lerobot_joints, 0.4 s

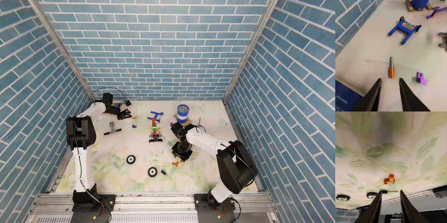R joints 32 96 63 -62 -13 68, 204 -132 59, -20 16 -97, -61 -79 -1, 37. L joints 3 139 114 -46 42 64, 536 215 58, 28 -66 -70, -93 -36 -2, 36. Camera -53 -58 801, 64 -1 -77, -1 -100 1
{"right_j1.pos": 31.7, "right_j2.pos": 95.7, "right_j3.pos": 62.5, "right_j4.pos": -61.5, "right_j5.pos": -13.3, "right_j6.pos": 68.4, "right_grip.pos": 41, "left_j1.pos": 2.7, "left_j2.pos": 138.8, "left_j3.pos": 114.4, "left_j4.pos": -46.3, "left_j5.pos": 41.9, "left_j6.pos": 64.3, "left_grip.pos": 40}

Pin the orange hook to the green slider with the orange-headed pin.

{"right_j1.pos": 32.0, "right_j2.pos": 95.9, "right_j3.pos": 61.7, "right_j4.pos": -60.7, "right_j5.pos": -13.4, "right_j6.pos": 68.4, "right_grip.pos": 40, "left_j1.pos": 2.4, "left_j2.pos": 138.9, "left_j3.pos": 113.4, "left_j4.pos": -45.4, "left_j5.pos": 41.7, "left_j6.pos": 63.6, "left_grip.pos": 40}
